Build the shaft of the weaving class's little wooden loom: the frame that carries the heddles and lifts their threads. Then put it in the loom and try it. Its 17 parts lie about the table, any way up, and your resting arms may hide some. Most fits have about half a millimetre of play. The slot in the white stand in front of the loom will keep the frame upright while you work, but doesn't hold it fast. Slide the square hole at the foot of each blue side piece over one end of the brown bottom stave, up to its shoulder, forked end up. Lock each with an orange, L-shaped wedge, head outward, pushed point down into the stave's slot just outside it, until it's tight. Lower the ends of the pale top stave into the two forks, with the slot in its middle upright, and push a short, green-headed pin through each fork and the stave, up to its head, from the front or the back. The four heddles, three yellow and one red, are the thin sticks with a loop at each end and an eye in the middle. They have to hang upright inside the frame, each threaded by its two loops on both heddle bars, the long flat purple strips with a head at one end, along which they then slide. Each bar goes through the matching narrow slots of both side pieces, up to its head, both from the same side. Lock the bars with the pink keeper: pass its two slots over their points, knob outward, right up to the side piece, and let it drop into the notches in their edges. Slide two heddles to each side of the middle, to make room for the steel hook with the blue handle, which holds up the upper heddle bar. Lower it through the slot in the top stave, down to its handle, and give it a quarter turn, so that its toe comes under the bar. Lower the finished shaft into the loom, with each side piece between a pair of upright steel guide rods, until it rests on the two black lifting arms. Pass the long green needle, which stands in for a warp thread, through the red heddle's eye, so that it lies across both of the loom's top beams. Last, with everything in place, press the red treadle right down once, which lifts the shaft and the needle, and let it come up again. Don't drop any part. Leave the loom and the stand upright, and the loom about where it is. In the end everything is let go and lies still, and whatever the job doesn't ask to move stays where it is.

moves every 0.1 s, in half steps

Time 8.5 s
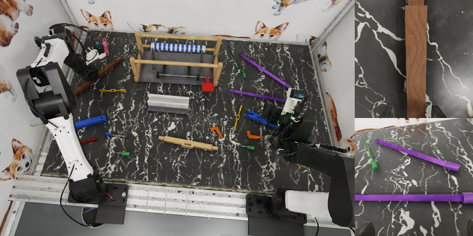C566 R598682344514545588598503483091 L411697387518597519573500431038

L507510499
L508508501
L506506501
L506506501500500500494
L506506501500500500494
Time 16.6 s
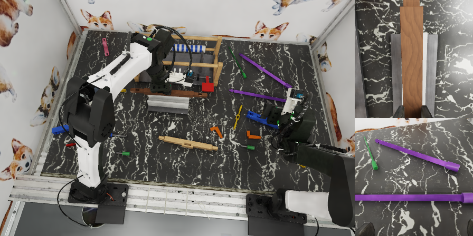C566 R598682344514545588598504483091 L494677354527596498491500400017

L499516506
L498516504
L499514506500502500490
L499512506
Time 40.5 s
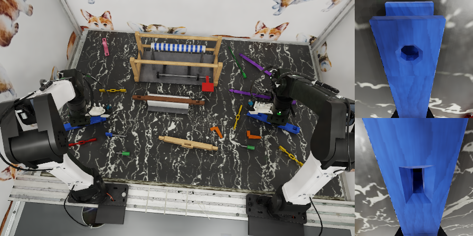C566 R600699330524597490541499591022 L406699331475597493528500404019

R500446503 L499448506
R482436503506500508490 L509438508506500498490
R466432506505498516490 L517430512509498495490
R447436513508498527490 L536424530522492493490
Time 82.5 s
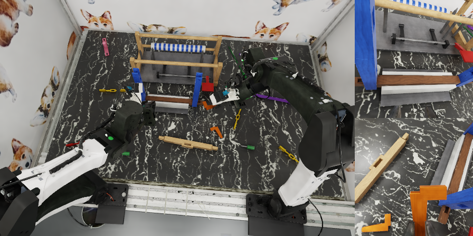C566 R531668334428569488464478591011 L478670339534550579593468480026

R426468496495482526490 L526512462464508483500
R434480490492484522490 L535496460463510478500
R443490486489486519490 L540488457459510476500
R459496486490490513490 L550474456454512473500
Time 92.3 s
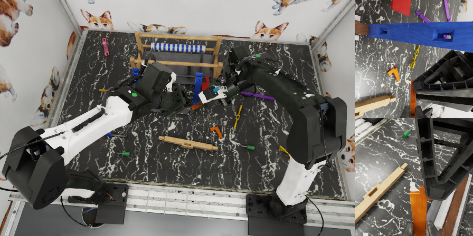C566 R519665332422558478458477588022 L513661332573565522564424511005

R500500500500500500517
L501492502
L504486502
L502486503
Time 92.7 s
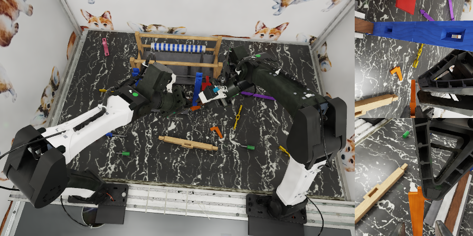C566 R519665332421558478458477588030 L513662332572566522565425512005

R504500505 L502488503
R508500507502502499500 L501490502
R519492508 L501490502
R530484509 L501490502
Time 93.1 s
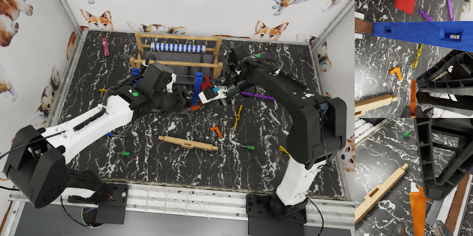C566 R519665332422558477458478588030 L513662332572566522565425511005

R541474511 L501490502
R551466516 L501490502
R547466514 L501490502
R537470509 L501492502
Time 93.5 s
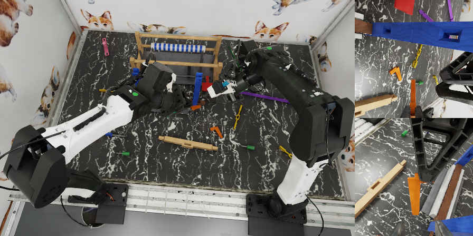C566 R525660335421558480460476589030 L513661332572565522565425511005

R523484500 L501492502
R513492497 L501494502
R508498497 L501494502
R507498499 L501494502
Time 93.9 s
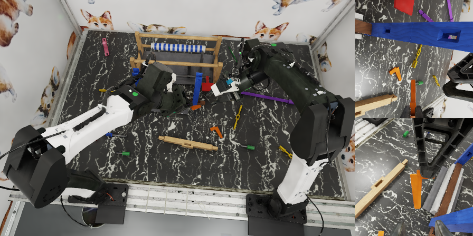C566 R527659335421558479459477589030 L513661332572565522565425511005

R507498502 L501494502
R505498504 L501494502
R506498505 L502494499
R506498505 L500496500
R506498505 L500496500
R506498505 L500496500
R506498505 L500496500
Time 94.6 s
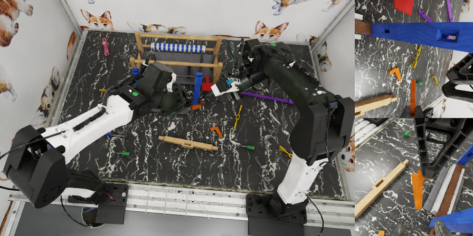C566 R527659335421558478459477588030 L513661332573565522565424511005

R505498504 L500496500
L500496500
L500496500
L500496500
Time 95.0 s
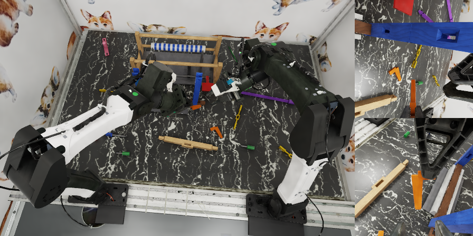C566 R527659335421558478458477588030 L513661332573565522564424511005

L500496500
hold
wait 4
R500496497 L496496495500502500495
R499490493501502502500 L491492495
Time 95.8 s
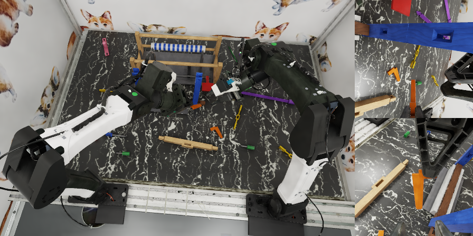C566 R527659335421558478459477588030 L513660332573564523564424510005

R498494501498510507517 L478484484498504497494
R496500508496516511517 L464482473496504495495
R497506510491522515509 L444484457494504495494
R497502512492526519500 L432494442491504495494
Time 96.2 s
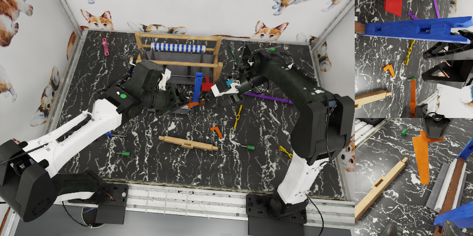C566 R528664335419556480465482592047 L508653330577559524559420508005

R494490512498522520500 L444506445489504499494
R495486514497522522500 L446512441488504497495
R497486512497522522500 L444514437488504497494
R499492508493522523500 L436516433486502495494
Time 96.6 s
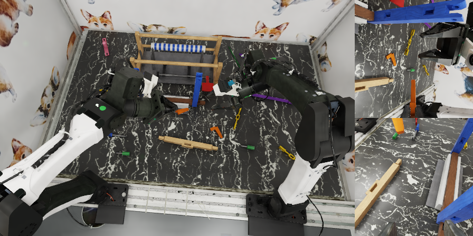C566 R529667336414550486477487596047 L499650322580555524555417509005

R502494506491522525500 L431514434486498495494
R501494504492522526500 L428518437484496495494
R501492502492522526500 L432526442480494498494
R502486503496518524500 L443528466477488503494
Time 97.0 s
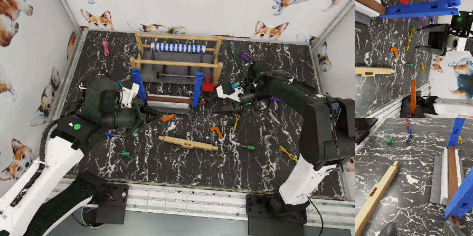C566 R531673335410542492489496599047 L487647315581551529550414512005

R501480507498516524500 L456528489474484505494
R501480507498514524500 L461528508472480509494
R501482502498514524500 L459520516472476509494
R502494503495516526500 L452514532469470512494
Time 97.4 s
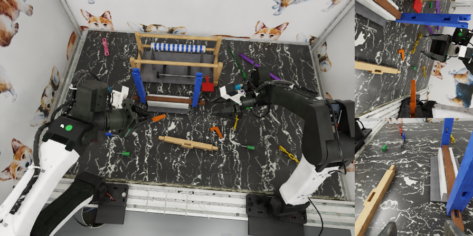C566 R532676335406535497498503600047 L481649317577556532550417525005

R505504509492516529500 L443512547467464516494
R505500516495516529500 L437518559462460519494
R504492525498514530500 L436524557459460519494
R501488530502510529500 L434528559458460520494
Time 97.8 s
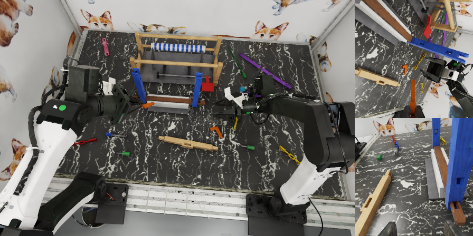C566 R534679337403525504507510599047 L472647328566565539548424544005

R499488531505508526500 L433532557458460520494
R498484524508504519500 L451530535464470515494
R497480525509502518500 L449532532464470515494
R496476528512500519500 L443534534461468515494
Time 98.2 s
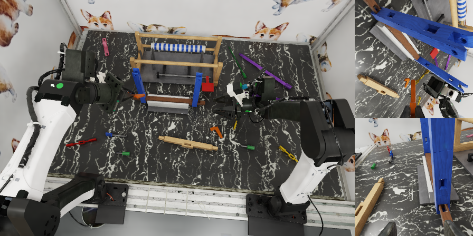C566 R534679341402517508511512599047 L465649336555574539545434561005

R496474534515500519500 L434536546457464516494
R495472536519500518500 L434542546455464514494
R495464532522498518500 L442544533454468513494
R492460526523496517500 L447544523456470512494
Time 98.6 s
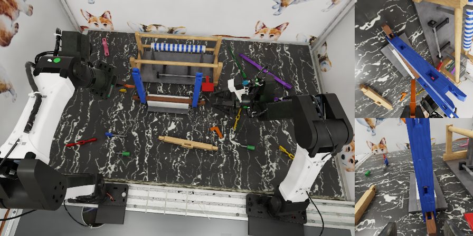C566 R533679347401510510511510599047 L457651346545582536537447576005

R487460515522494516500 L452544517457472510494
R482458506522492516500 L454546513456472509494
R476464506523496513500 L459550512453470508494
R475470507520500510500 L461554512449468509494
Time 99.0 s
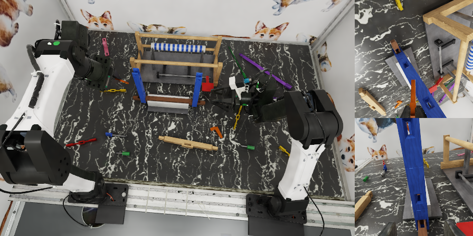C566 R533678349401503510510507599047 L451655353539588529528459587005

R477472503518500507500 L485558507445472507494
R482472503516500505500 L507562499442474504494
R490476503515502503500 L524562492444476503495
R492482503512502503500 L533560484446476502494
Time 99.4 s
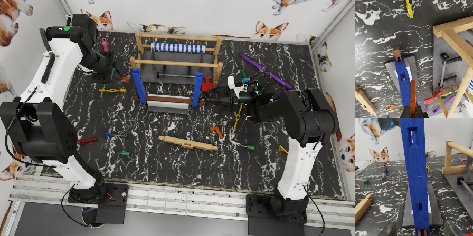C566 R531676349400501509509504600047 L453660358536592517519475595005

R493486501511502501500 L531556481450478504495
R493488501510502503500 L524554482455478504495
R493488501508502501500 L512546476462484507494
R493488501508502501500 L505548474468488507494
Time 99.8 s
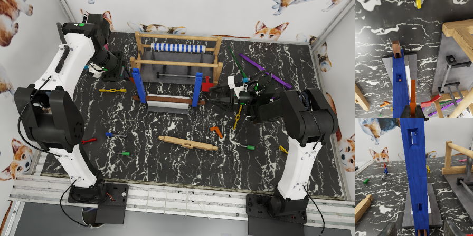C566 R531675350400501509509504600047 L458665360536593509512486598005

R493488501508502501500 L502546473472492506494
R493488501508502501500 L500548474475494507494
R493488501508502501500 L499550476475496507494
R493488501511502501500 L499552476475496507494
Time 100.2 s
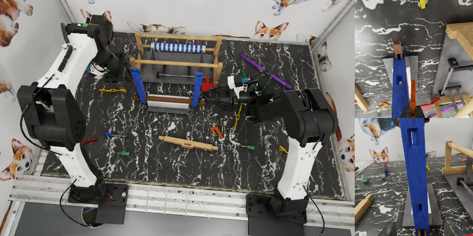C566 R531676349400501509509504600047 L458667360535593508510488599005

R493488501508502501500 L496554472475496507494
R493488501511502501500 L497556470476496506494
R493488501511502501500 L494556466476498506494
R493488501511502501500 L495550468476498506494
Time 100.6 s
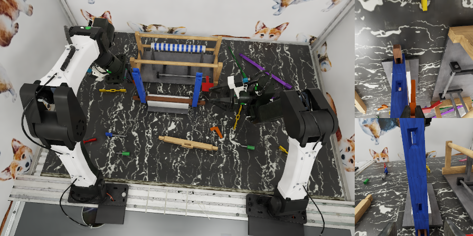C566 R531676350400501509509504600047 L459669360535593507509489599005

R493488501511502501500 L495542471476498506494
R493488501511502501500 L495538471478498507494
R493488501508502501500 L494538469476498506494
R494492499 L494536469476498506494
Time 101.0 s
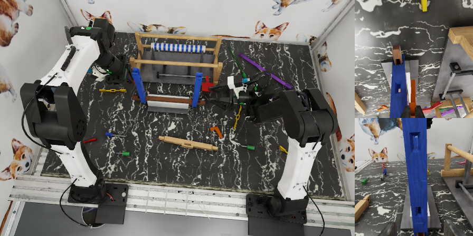C566 R530675350400500509509501600047 L459670360535593507509489599005

R497494500 L494536469476498506495
R499496498 L494536469476498506494
L494536469478498507494
L494536469479498506494
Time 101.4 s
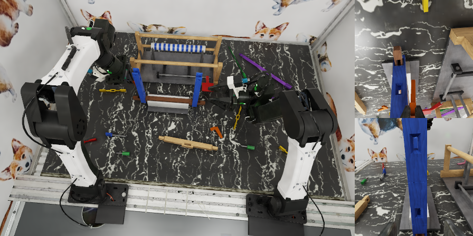C566 R530674350400500509509500600047 L459671360535594506509490599005

L495532471479498506494
L495526471481498505494
L496524472482498503494
L496524472482498503494
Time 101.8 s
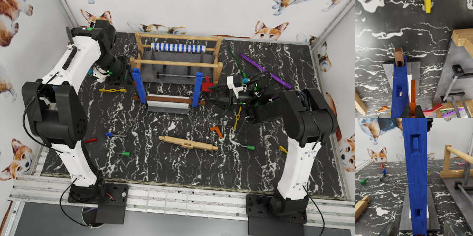C566 R530674350400500510510500600047 L459671360535594505509491599005

L496524472482498503494
L495524471482498503494
L495524471481498505494
L495522474484500505494
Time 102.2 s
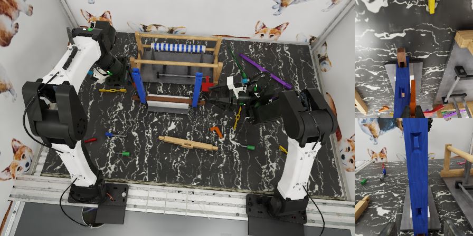C566 R530675350400500510510501600047 L459672359534594504509493599005

L496520478485500504494
L497516480488500504494
R500496500 L497516480488500504494
L498516481488500504494
L498516481487500503495
L498516481487500503494
L498516481487500503494
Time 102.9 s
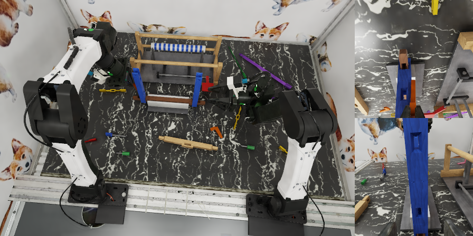C566 R530675349400500510510501600047 L459673359534594503509494599005

L497512482490500503494
L497512482490500503495
L498510484491500502494
L497510487491500502494
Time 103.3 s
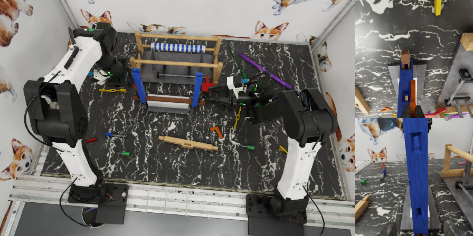C566 R530675349400500510510501600047 L459673358534594501509495599005

L497510487491500502495
L497510487492500503494
L497508487494500502495
L497508487494500502494
L497508487494498502494
L498504494496500501495
L500500500500500500494
R491500502 L501502502
R482500503 L498506501
R471500508500502500500 L499510498
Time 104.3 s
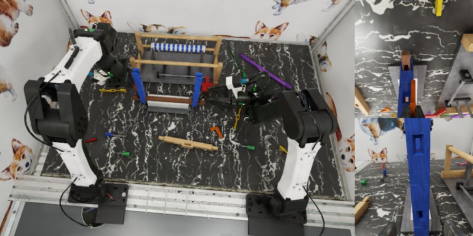C566 R528674349400500509509500600047 L459674358534594501509495599005

R463500511 L498516497
R461500515 L498520494497500502495
R465502517497504500500 L497520492
R471506518497506500500 L498518494
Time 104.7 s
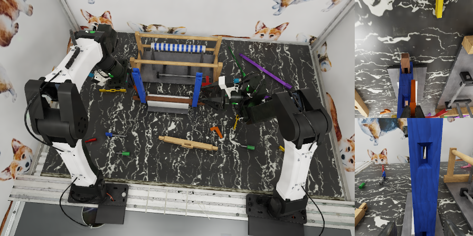C566 R522673349400500509509499600047 L459675358534594501509495599005

R482508516494506499500 L499516493
R485510514496504501500 L499514493496500501494
R487508513 L499514493
R483508511497500500500 L498516491494500502494
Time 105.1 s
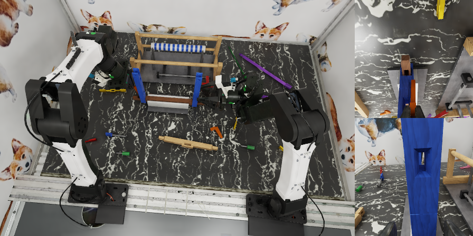C566 R519673350401500510510500599047 L459676358534594501509495599005

R483510508 L498518491494500502494
R489512509 L499520488492500503494
R495514509 L497524487491498502494
R497514510497500500495 L497522487491498502494
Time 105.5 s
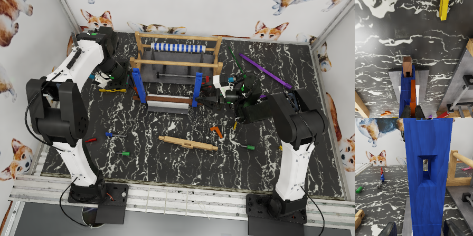C566 R518672350400499509509499600046 L459677357533594500509497600005

R497514510499500498495 L497518490494498502495
R499516508 L498514491
R499516508 L498512491
R499516508 L499510493
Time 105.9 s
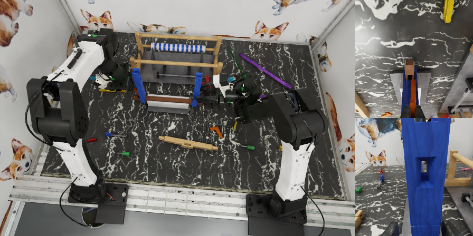C566 R518672350400499509509499600043 L459678357533594500509497600005

R499516508 L498506494
R499516508497500500494 L498506494
R499516508497500500494 L498506494
R499518506 L498506494
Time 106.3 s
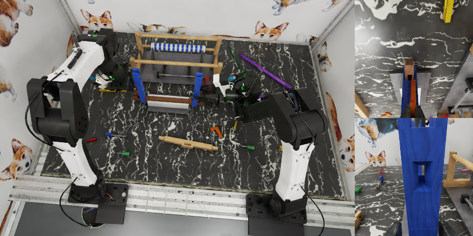C566 R518671350400499509509499600037 L459678357533594500509497600005

R500520503 L498506494
R500520503 L498506494
R500520503 L499506493
R500520503496500498493 L499506493
R500520503496500498493 L501504494
R500518503 L499504496
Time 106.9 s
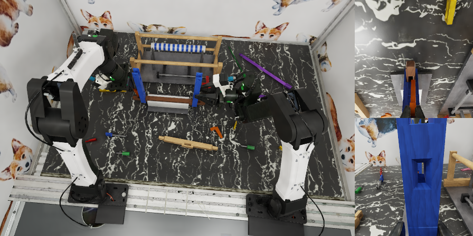C566 R518672350400499509509499600031 L458679357533594499508498600005

R500516503 L500502497
R500516503 L500502497
R500514503 L500502497
R500512503499500498469 L500502497
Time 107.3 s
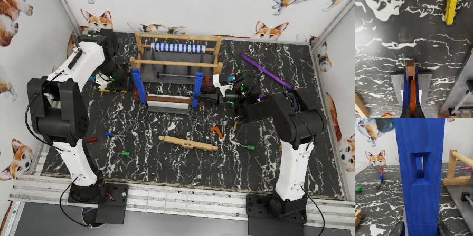C566 R518673350400500509509500600026 L458679357533594499508498600005

R500510503499500498469 L500502497
R500510503497500500478 L500502497
R501510502497500500478 L500502497
R501510502497500500478
R501510502
R501510502
R501510502
R501510502
R501510502
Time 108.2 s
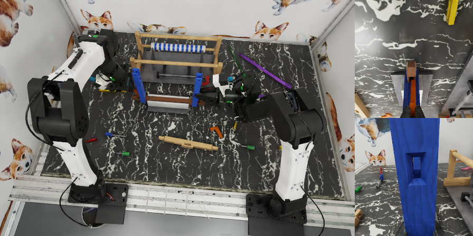C566 R517673351400500509509499600022 L458679356533594499508499600005

R501510502
R501510502
R501510502
R500510500
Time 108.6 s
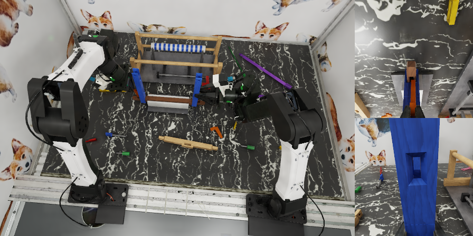C566 R517673351400499509509499600022 L458679356533594498508499600005

R500510500
R500510500
R500508500
R500510500
R500508500
R500508500
R500508500 L500500497502500499495
R500508500 L501500494506500498494
R500508500 L502500496506500498494
R500508500 L501492502507500499495
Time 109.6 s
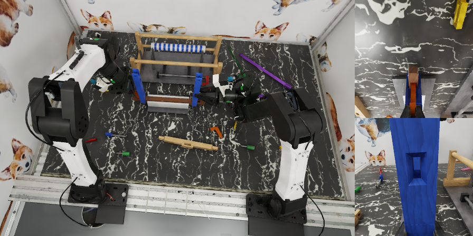C566 R517673351400499509509499600022 L458682355533594498508500600005

R502508499 L500484503507500499494
R502508499 L500480503507500499494
R502508499 L501480502507500499494
R502508499 L502480503507500499494
R502508499 L501480502507500499494
R502508499 L501480502507500499494
R502508499 L500480503507500499494
R502508499 L501480502507502499495
R502508499 L501480502507502499495
R502506499 L502480503507502499494
R502506499 L501480502507502499494
R502506499 L501480502507502499495
R502506499 L500480503507500499494
R502506499 L502480503507500499495
R502506499 L501480502507502499494
R502506499 L502480503507502499494
R502506499 L501480504507500499494
R502506499 L500480503507500499494
R502506499 L501480502506502498494
R502506499 L501480502508502497494
R502506499 L501480502507502499494
R500506497 L500480503507500499494
R502506499 L500480503507500499494
R502506499 L500480503507500499495
R502506499 L500480503507502499494
R502506499 L500480503507502499495
R502506499 L500480503507500499494
R502506499 L500480503507502499494
R502506499 L500480503507502499495
R502506499 L500480503507500499494
R502506499 L500480503507500499494
R502506499 L501480502507502499494
R502506499 L501480502506502498494
R500506500 L501480502506500498494
R502506499 L501480504507500499494
R502506499 L500480503507502499494
R502506499 L500480503507502499494
R502506499 L500480503507500499494
R500506497 L500480503507500499494
R502506499 L500480503507502499494
R502506499 L500480503507502499494
R500506497 L500482503
R502506499 L498486501504500499494
R502506499 L500482503
R502506499 L500478503507500499494
R502506499 L500478503507500499495
R502506499 L500478503509500498494
R502506499 L501478502509500498494
R502506499 L501480502509500498495
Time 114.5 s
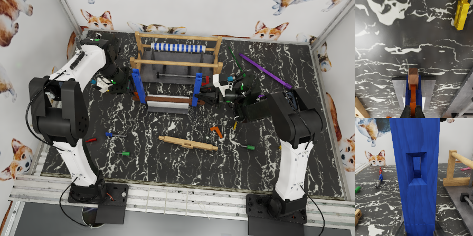C566 R517673351400499509509499600022 L458682355532595498508500600005

R502506499 L501478502507500499494
R502506499 L501476502507500499495
R502506499 L501476502507500499495
R502506499 L501476502507500499495
R502506499 L501476502507500499494
R502506499 L501476502507500499495
R502506499 L501476502507500499495
R502506499 L501478502506500498494
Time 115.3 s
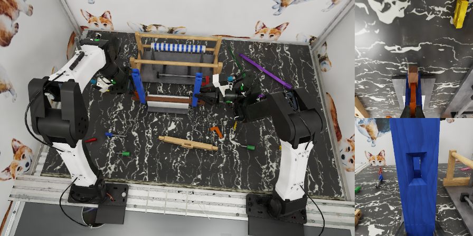C566 R517673351400499509509499600022 L459681355532595499508498600005

R502506499 L500484503
R500506497 L498492501
R500506497 L498496504
R502506499 L498498504
R502506499 L498498504
R502506499 L498498504
R500506497 L498498504
R502506499 L498498504
R500506497 L498498504
R500506497 L498498504
R500506497 L498498504
R502506499 L498498504
R502506499 L501498504
R502506499 L501498504
R500506497 L502498503
R500506497 L502498503
R502506499 L502498503
R502506499 L501498504
R502506499 L501498504
R500506497 L501498504
R502506499 L501498504
R502506499 L501498504
R502506499 L501498504
R502506499 L502498503
R502506499 L502498503
R502506499 L502498503
R500506497 L500498503
R502506499 L500498503
R502506499 L501498504
R502506499 L502498503
R500506497 L500502503
R502506499 L498504501500498500495
R502506499 L497508502
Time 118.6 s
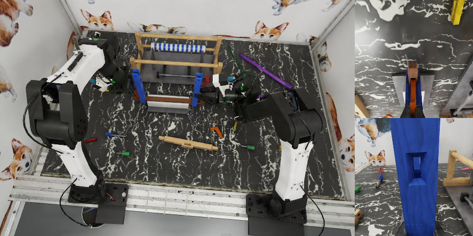C566 R517673351400499509509499600022 L459680355533595500508497600005

R500506497 L498512501499496498494
R502506499 L496518501
R502506499 L493522501497494500495
R502506499 L493522501497494500494
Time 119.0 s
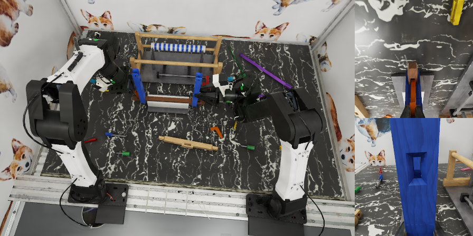C566 R517673351400499509509499600022 L459680355533594500508497600005

R502506499 L496518501
R502506499 L497512502
R502506499 L497510502
R502506499 L497510502
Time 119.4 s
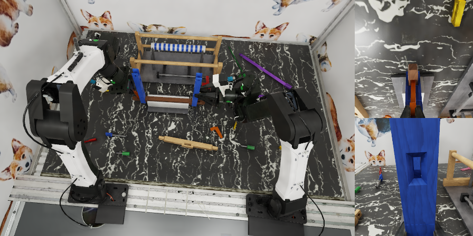C566 R517673351400499509509499600022 L459681355533594500507497600005

R502506499 L497510502
R502506499 L497510502
R502506499 L497510502
R502506499 L497510502
R502506499 L497510502
R502506499 L497510500
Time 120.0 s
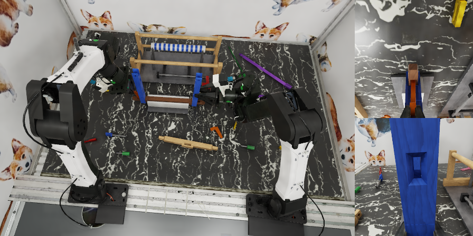C566 R517673351400499509509499600022 L458681355533594500506498600005

R502506499 L497510500
R502506499 L496510498
R502506499 L499508498
R502506499 L499508498
R502506499 L499508498
R502506499 L499508498
R502506499 L499508498
R502506499 L499508498
R502506499 L499508498
R502506499 L499506498
